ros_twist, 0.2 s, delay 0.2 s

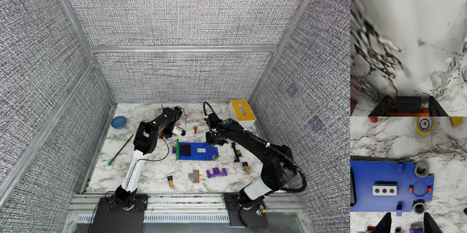R 299 -164 129, 25 0 -97, 0 -100 0, 39. L 426 113 14, 5 20 -98, -98 20 -1, 45. Camera -138 52 897, 64 0 -77, 0 -100 -1

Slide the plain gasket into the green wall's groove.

right_twist: {linear: {x: 0.000, y: 0.000, z: 0.000}, angular: {x: 0.00, y: 0.00, z: 0.00}}
right_gripper: {position: 0.039}
left_twist: {linear: {x: -0.001, y: -0.001, z: 0.000}, angular: {x: 0.00, y: -0.01, z: 0.00}}
left_gripper: {position: 0.000}
